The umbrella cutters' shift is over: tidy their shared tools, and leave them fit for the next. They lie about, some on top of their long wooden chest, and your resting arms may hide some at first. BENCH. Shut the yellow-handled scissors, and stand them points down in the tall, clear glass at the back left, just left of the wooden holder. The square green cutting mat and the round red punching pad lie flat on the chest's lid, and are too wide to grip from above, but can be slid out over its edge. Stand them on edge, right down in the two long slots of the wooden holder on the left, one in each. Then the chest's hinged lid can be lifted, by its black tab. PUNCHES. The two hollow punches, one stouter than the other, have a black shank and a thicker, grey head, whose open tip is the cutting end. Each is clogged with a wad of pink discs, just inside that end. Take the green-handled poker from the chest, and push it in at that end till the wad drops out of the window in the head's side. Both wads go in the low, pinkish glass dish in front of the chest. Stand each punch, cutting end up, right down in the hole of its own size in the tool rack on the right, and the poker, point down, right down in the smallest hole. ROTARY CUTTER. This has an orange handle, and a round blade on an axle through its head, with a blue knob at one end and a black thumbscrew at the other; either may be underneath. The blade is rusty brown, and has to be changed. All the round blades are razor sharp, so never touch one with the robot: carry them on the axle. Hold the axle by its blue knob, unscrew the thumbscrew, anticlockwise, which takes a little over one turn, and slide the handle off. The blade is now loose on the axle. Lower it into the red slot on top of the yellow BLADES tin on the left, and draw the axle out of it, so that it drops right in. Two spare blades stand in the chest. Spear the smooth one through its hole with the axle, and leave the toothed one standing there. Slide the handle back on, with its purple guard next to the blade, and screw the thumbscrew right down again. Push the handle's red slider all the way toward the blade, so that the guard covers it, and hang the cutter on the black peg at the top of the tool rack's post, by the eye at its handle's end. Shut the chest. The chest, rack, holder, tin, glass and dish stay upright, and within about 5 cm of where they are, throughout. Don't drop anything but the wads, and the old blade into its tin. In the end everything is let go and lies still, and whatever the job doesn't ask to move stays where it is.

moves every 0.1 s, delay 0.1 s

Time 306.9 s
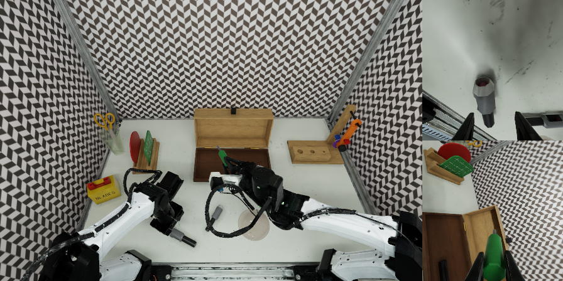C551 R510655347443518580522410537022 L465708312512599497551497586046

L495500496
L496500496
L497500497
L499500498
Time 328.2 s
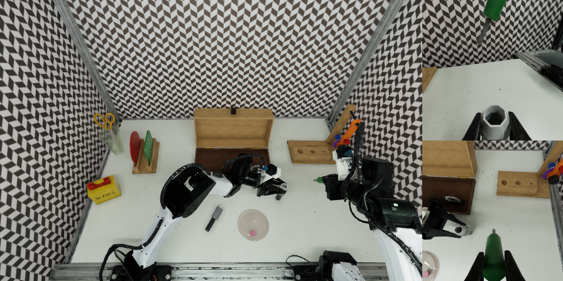C551 R593662335494570571600501508022 L569697343596511475475501403031

L500502501
L500502501
L500502501
L499502501
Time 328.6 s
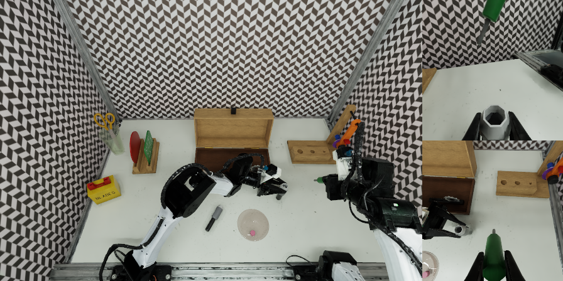C551 R593662334494570571600500508022 L570697343596511474474502403031

L499502500
L499502500
L500502500
hold
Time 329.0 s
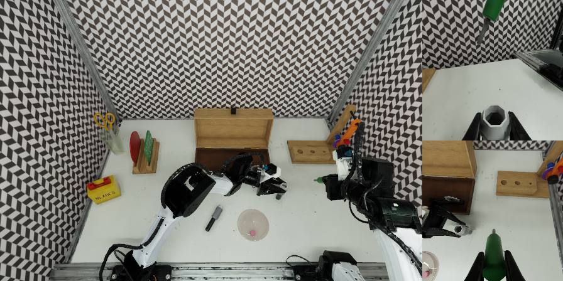C551 R593662334494570571600500508022 L569697344596511473473502404031

hold
hold
hold
L500502500499500500535
L500502500499500500535
